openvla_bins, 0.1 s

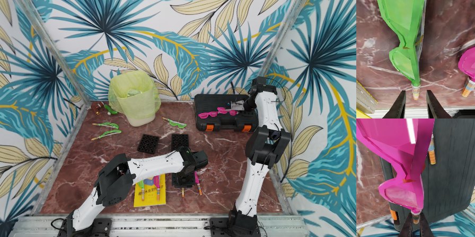R 348 -34 849, -4 31 95, 7 -95 31, 9. L 23 324 720, 0 76 65, 100 -1 1, 31. Camera 793, 1 -62 -79

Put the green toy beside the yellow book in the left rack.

128 128 128 128 128 128 0 128 128 128 128 128 128 89
